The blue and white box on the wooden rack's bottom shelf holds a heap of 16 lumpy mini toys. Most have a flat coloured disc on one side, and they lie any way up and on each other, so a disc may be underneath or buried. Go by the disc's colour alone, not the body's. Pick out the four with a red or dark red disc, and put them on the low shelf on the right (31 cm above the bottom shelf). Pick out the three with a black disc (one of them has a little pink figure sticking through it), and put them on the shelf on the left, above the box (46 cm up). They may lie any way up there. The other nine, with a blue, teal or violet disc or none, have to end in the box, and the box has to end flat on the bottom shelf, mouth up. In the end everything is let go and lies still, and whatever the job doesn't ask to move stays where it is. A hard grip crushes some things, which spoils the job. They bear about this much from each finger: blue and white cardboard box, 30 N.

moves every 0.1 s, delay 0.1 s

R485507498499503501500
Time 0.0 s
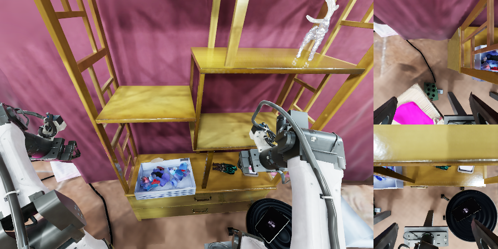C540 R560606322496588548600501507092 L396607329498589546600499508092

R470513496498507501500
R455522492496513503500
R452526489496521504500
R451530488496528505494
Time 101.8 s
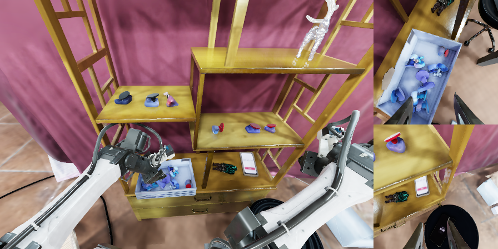C540 R603598321527565571593500465029 L481638334551581528544504410050

L530529539488533491500
L528523537493529490500
L524519520497520492500
L521518506500512494500
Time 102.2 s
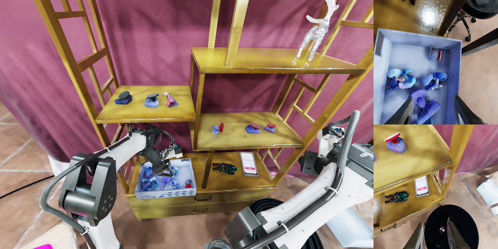C540 R603598321527565571593500464029 L488653345558581495517481403050

L516508498502507495500
L512503496500505496500
L510503493498505497500
L509502494499505498500
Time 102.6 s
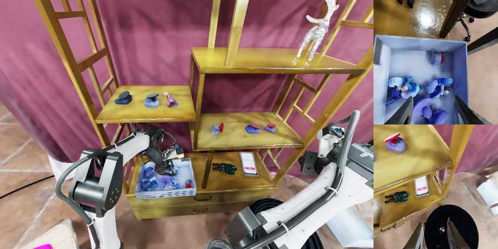C540 R603598321527565571593500464029 L490656347560580493513482402050

L509503494499504498500
L508503495499504498500
L506503496498503498500
L503503497
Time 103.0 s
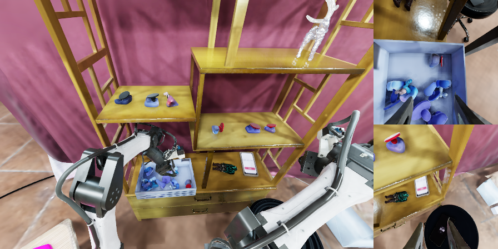C540 R603598321527565571593500464029 L491656347561579492510483402050

L502502498
hold
hold
hold
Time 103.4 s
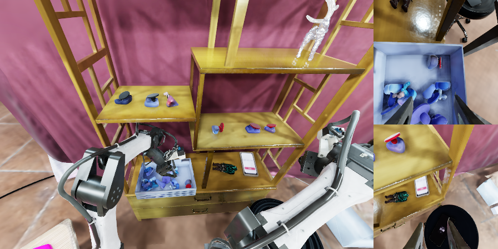C540 R603598321527565571593500464029 L492656346562578491508482402050

hold
L508512499500500501500
L516524498500500502500
L523535495
L523541493497498503500
L521539494497497503500
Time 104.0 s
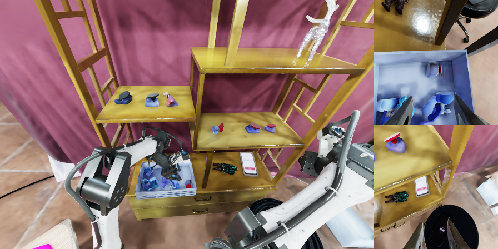C540 R603598321527565571593500464029 L499663345562578490505484401050

L519536495497496503500
L514529497497495503500
L509523497497495503500
L505517499497496503500
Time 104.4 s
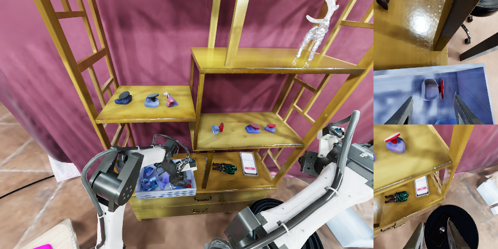C540 R603598321527565571593500464029 L507674343562578489504483402050

L503513500498496503500
L502509501499497502500
L500505501499497502500
L499504501499497502495
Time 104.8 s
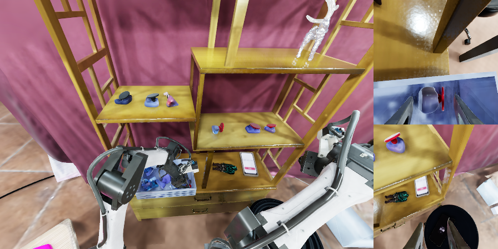C540 R603598321527565571593500464029 L509676343562578489505481402050

L498504501500498502495
L498504501500498502494
L498504501500498502494
L498504501500498502494
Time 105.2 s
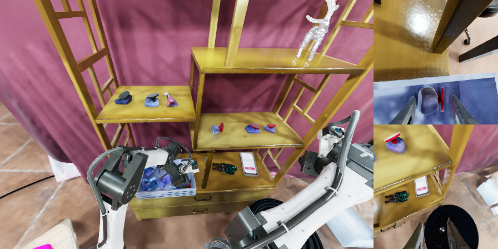C540 R603598321527565571593500464029 L509677343562578488506481402042

L498503501500498501494
L498503501500499501494
L499501501500499501494
L499501501500499501494
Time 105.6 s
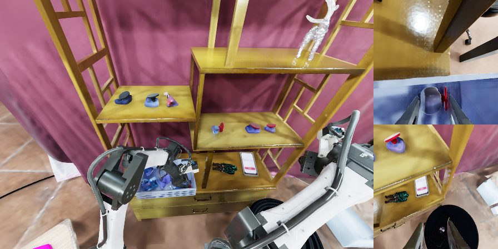C540 R603598321527565571593500464029 L508677343561578489507481402034

L499501501500500501495
L499501501501500501495
L499501501501500500507
hold
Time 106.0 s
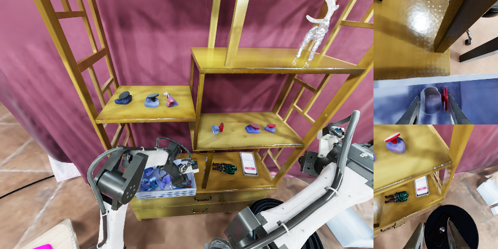C540 R603598321527565571593500464029 L508677343561578489508480402034

L497481507504499499500
L495462514507499498500
L495453513508499498500
L497446514509500496500
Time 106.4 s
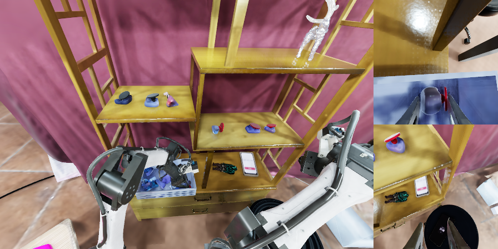C540 R603598321527565571593500464029 L508676342560579488509479403034

L497442513510500495500
L496443510509500495500
L499454510508500495500
L501464512508500495500
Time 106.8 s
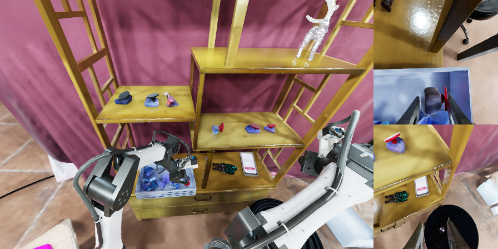C540 R603598321527565571593500464029 L506666342559580490509481402034

L501472510507501495500
L500474509506501495500
L501474509506500495500
L501474510506500495500
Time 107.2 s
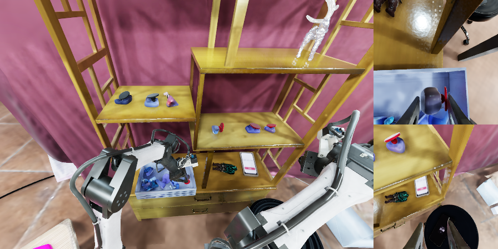C540 R603598321527565571593500464029 L506664343560580491509482402034

L502477508505500495500
L502484504503501496500
L502493500
L502498499
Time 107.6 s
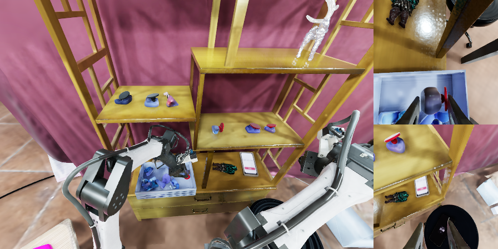C540 R603598321527565571593500464029 L506658345562578495509487401034

hold
hold
hold
hold
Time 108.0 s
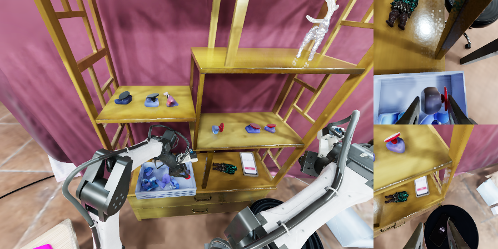C540 R603598321527565571593500464029 L506658345563577495508487401034

hold
L501503484502499502500
L503504468504498504500
L505501451510493506500
L510498442514489506500
L518474456514482503500
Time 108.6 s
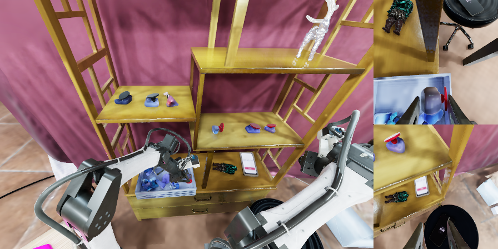C540 R603598321527565571593500464029 L509655336564577504508499400034

L524452476512477500500
L526445493509474498500
L526445500506474498500
L528449505506473498500
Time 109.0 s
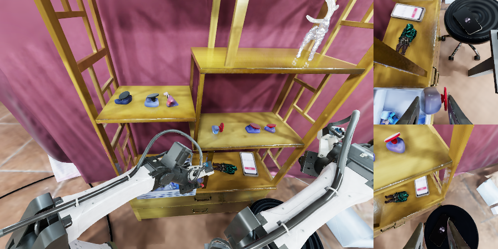C540 R603598321527565571593500464029 L519637324565572524520514403034

L532453508507472498500
L535452513509471496500
L536453518510470495500
L535455528510469494500
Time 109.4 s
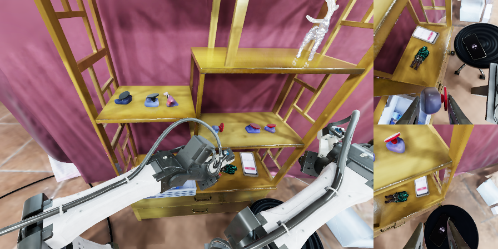C540 R603598321527565571593500464029 L533616323564565542539521410034

L536454535511468493500
L535462553512467492500
L534469565513466491500
L528487571512468492500
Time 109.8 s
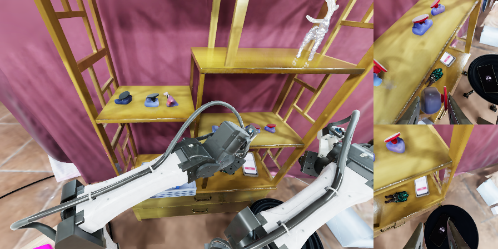C540 R603598321527565571593500464029 L548597333557552564562525426034

L524499571511471493500
L515513562508476495500
L509521555506479497500
L502526537503485499500
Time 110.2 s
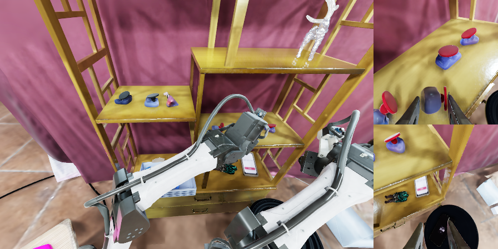C540 R603598321527565571593500464029 L558595352544539581579525444034

L500528523502490501500
L499527515501493502500
L498533512499494504500
L498531510499495504500
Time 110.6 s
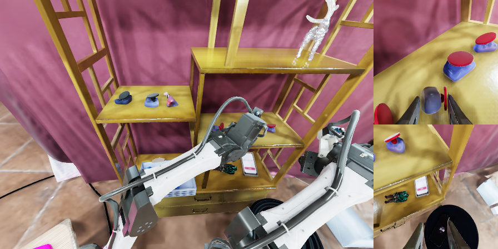C540 R603598321527565571593500464029 L559597359541536584583524450034

L497527509499495504500
L495516506500495503526
L493504505501495501526
L494505505501495501513
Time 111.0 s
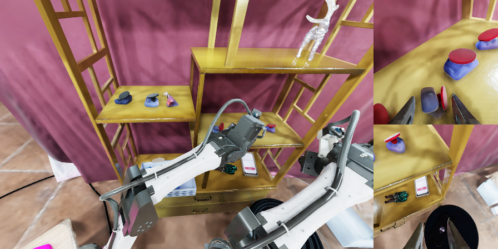C540 R603598321527565571593500464029 L559599359540536584583525450052

L494505505501495501500
L494505505501495501500
L494505505501495501500
L494505505501495501500
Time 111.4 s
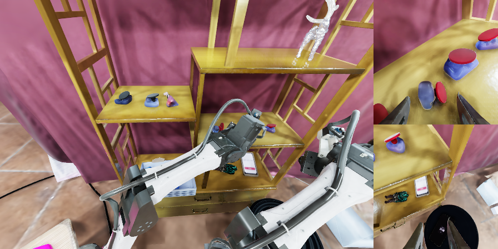C540 R603598321527565571593500464029 L559599359540536584583525450059

L495505504500496501500
L496506503500497501500
L498506502
L499506501
